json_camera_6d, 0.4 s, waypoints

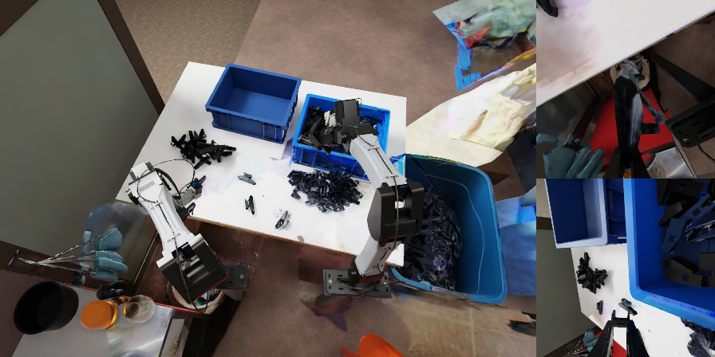R 128 -137 948, -60 -7 80, 63 57 52, 13. L -283 126 880, 0 44 90, 75 59 -29, 10. Camera 959, -1 -46 -89
{"right": {"position": [0.128, -0.137, 0.948], "rotation": [0.493, -0.816, 0.302, 0.632, 0.574, 0.520], "gripper": 0.013}, "left": {"position": [-0.283, 0.126, 0.880], "rotation": [0.657, -0.676, 0.334, 0.754, 0.589, -0.291], "gripper": 0.010}}

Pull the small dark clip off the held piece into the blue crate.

{"right": {"position": [0.171, -0.167, 1.001], "rotation": [0.431, -0.868, 0.246, 0.773, 0.496, 0.395], "gripper": 0.000}, "left": {"position": [-0.330, 0.190, 0.863], "rotation": [0.599, -0.709, 0.373, 0.801, 0.518, -0.301], "gripper": 0.000}}
